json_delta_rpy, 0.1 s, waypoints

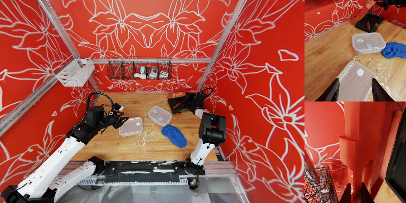R 544 -369 181, 95 19 -24, -23 -5 -97, 14. L 269 134 248, 61 -62 -50, -71 -70 0, 52. Camera -61 -56 790, 65 0 -76, 0 -100 -1

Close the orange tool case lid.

{"right": {"position": {"x": -39.8, "y": -7.3, "z": -62.5}, "rotation": {"roll": -2.7, "pitch": 12.3, "yaw": 0.1}, "grip": 0.26}, "left": {"position": {"x": -0.4, "y": 0.3, "z": 0.4}, "rotation": {"roll": 0.1, "pitch": -0.1, "yaw": 0.0}}}
